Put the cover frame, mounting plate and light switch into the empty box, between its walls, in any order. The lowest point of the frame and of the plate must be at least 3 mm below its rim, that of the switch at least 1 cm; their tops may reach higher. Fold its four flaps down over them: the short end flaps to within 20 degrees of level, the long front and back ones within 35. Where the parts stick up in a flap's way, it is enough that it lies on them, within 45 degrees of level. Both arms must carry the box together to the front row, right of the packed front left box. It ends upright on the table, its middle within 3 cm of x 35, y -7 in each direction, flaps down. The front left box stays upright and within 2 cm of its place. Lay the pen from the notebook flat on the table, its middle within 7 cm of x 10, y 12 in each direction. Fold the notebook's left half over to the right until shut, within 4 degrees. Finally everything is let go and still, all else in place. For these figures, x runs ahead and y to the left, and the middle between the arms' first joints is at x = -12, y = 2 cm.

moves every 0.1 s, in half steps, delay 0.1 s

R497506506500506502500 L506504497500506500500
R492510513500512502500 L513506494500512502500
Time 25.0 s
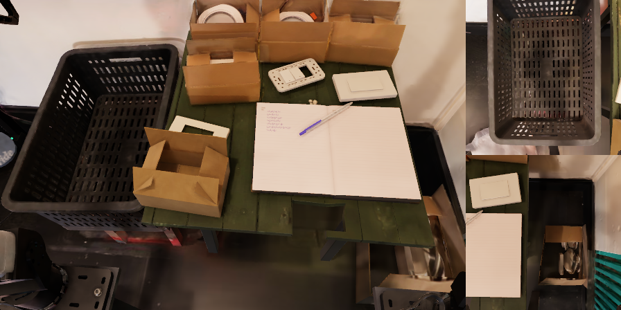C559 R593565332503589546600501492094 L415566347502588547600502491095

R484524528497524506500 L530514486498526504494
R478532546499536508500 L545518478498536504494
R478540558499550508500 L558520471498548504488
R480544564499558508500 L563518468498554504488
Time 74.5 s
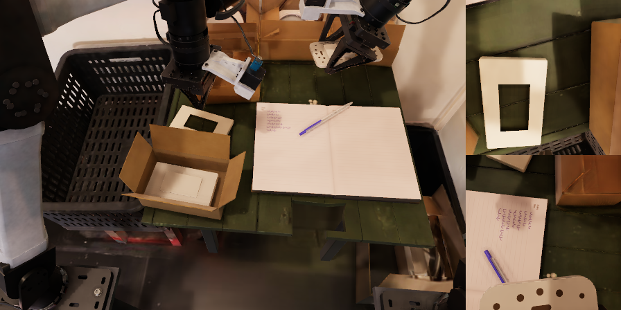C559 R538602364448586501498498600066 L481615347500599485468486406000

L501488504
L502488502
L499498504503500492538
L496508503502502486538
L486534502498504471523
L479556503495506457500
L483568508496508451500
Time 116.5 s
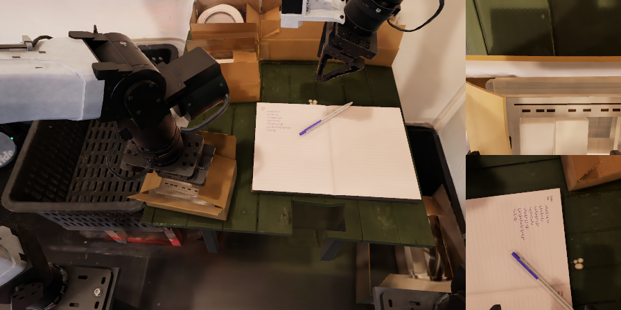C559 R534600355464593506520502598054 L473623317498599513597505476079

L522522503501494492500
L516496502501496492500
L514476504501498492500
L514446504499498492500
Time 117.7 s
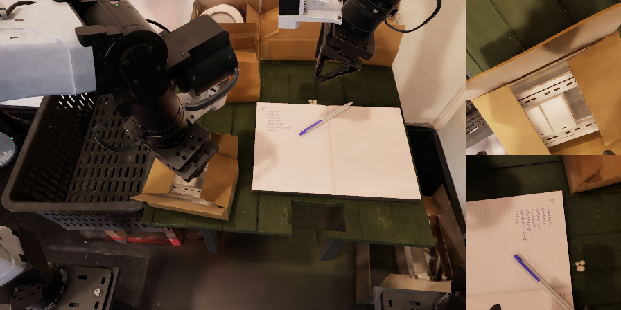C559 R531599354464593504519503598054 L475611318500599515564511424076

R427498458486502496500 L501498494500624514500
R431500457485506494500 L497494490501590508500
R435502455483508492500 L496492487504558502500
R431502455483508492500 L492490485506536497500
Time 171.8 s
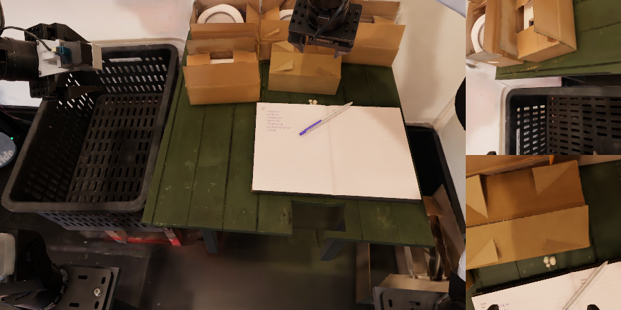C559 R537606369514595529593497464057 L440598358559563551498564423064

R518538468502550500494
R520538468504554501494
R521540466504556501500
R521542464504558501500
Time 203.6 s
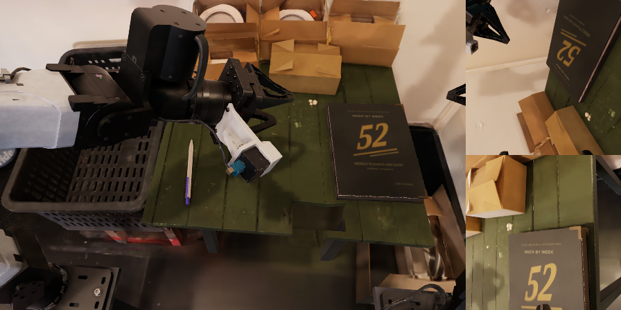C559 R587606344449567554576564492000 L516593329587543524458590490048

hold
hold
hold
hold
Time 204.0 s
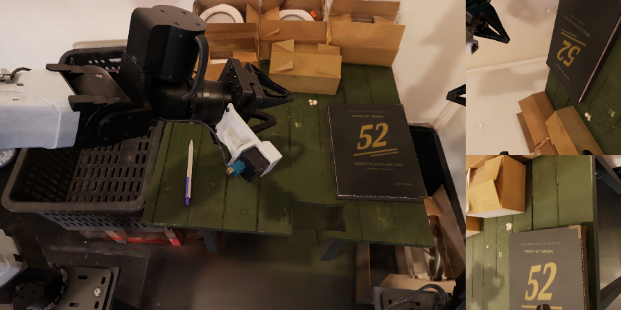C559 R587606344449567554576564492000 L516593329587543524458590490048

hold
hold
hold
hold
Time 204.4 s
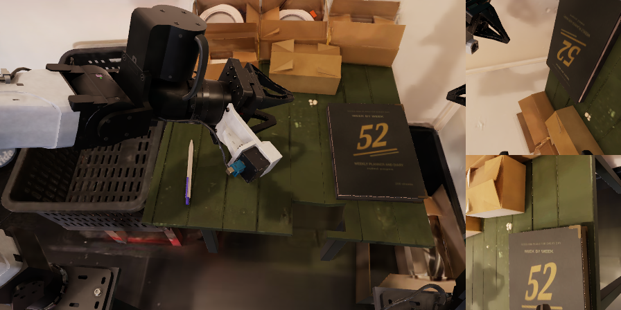C559 R587606344449567554576564491000 L516593329587543524458590490048

hold
hold
hold
hold
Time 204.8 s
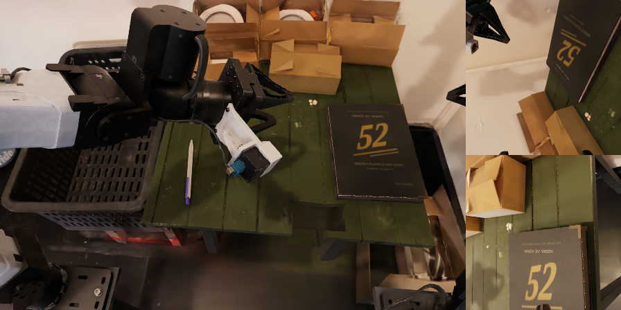C559 R587606344449567554576564491000 L516593329587543524458590490048

done
